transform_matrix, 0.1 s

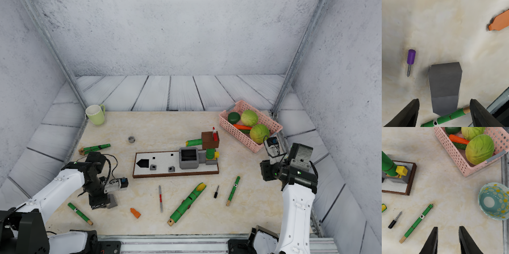R 257 -355 201, 66 11 -74, 17 -99 0, 26. L 184 294 62, 1 1 -100, -93 -37 -1, 66. Camera -127 -64 881, 65 0 -76, -1 -100 0
right matrix: 0.732 0.169 0.660 0.257 0.128 -0.986 0.111 -0.355 0.670 0.004 -0.743 0.201; gripper: 0.026
left matrix: 0.368 -0.930 0.006 0.184 -0.930 -0.368 0.008 0.294 -0.005 -0.008 -1.000 0.062; gripper: 0.066

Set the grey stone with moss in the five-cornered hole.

right matrix: 0.731 0.170 0.661 0.258 0.128 -0.986 0.111 -0.355 0.670 0.004 -0.742 0.201
left matrix: 0.372 -0.928 0.007 0.185 -0.928 -0.372 0.006 0.294 -0.003 -0.008 -1.000 0.043
